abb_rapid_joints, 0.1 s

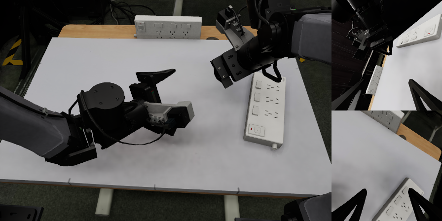R joints 14 85 57 -28 -2 -19, 364 -213 115, 53 17 -83, 50 -85 14, 91. L joints -60 105 37 60 -14 55, 269 -75 124, 68 -71 -16, -47 -26 -84, 92. Camera -76 -89 552, 57 6 -82, 6 -100 -4
T_ROB_R: MoveAbsJ [13.5,84.7,56.9,-28.0,-1.9,-19.0], vmax, fine, tool0;
T_ROB_R: g_MoveTo 90.9;
T_ROB_L: MoveAbsJ [-60.2,105.4,36.5,59.8,-14.0,55.0], vmax, fine, tool0;
T_ROB_L: g_MoveTo 92.0;

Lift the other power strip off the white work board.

T_ROB_R: MoveAbsJ [13.0,73.0,46.6,-33.1,7.4,1.3], vmax, fine, tool0;
T_ROB_R: g_MoveTo 91.9;
